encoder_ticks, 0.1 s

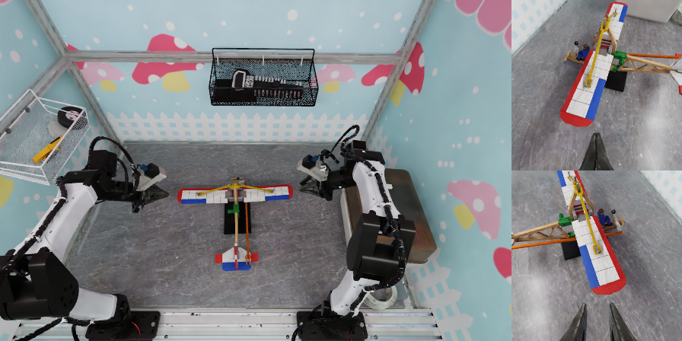R joints -10 100 88 -72 -52 -83, 357 -232 212, 21 76 -61, 97 -25 2, 22. L joints 5 83 71 -57 51 64, 317 200 220, 29 -76 -59, -93 -36 0, 0. Camera -117 -75 883, 63 -1 -78, 0 -100 1
1933,3184,3052,1232,1453,1105,22,2102,2993,2859,1402,2630,2772,0

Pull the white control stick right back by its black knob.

1930,3161,3037,1213,1432,1103,23,2102,2993,2859,1402,2630,2772,0
